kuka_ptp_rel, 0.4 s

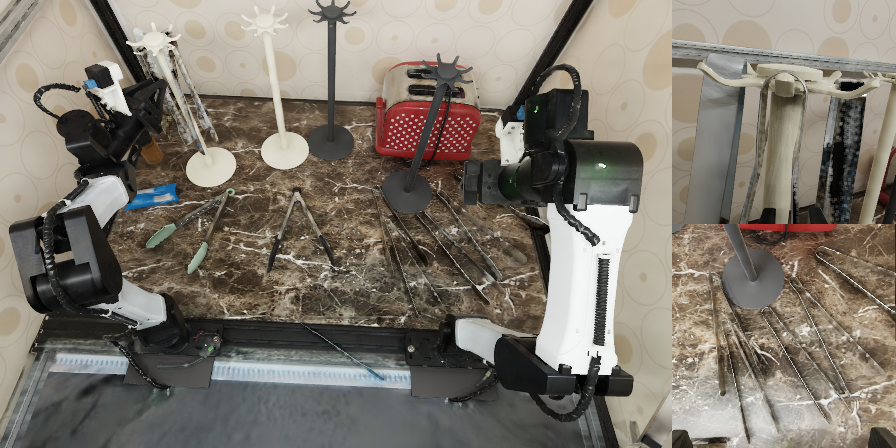R joints 1 68 102 -94 1 0, 212 -303 340, 49 1 -87, 2 -100 0, 91. L joints 19 85 48 51 43 -15, 437 339 329, 90 -40 18, -42 -90 10, 15. Camera -158 -40 862, 48 0 -88, 4 -100 2

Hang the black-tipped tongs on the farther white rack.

L: PTP_REL {A1 3.34, A2 -3.79, A3 -3.58, A4 -0.07, A5 3.51, A6 -0.94}
L: GRIP(14.7)
